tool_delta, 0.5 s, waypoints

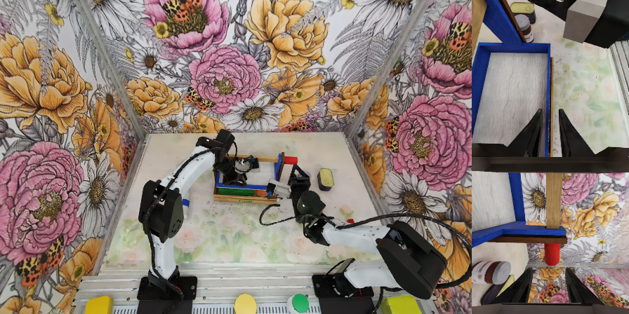R 223 680 478, 0 1 100, -1 -100 1, 51. L 33 721 460, 61 79 -6, -5 -3 -100, 24. Camera 889, 0 78 63, 100 0 0

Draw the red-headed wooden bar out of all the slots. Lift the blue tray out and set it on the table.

R500502500499500501499 L511493501501505504501
